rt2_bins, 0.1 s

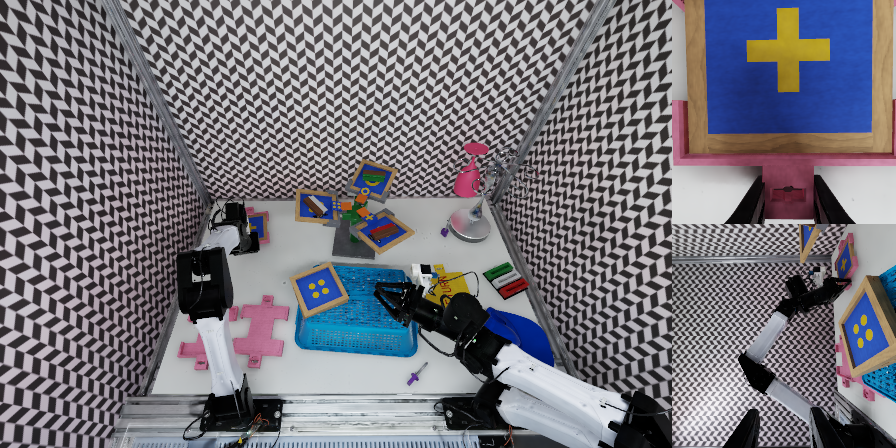R 214 -39 256, 50 87 -1, -1 -1 -100, 36. L 501 374 21, 40 7 -92, 16 -99 -1, 33. Camera -107 58 905, 63 1 -78, -1 -100 -1

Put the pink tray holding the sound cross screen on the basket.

0 128 128 128 128 128 128 159 128 127 128 128 128 127 255
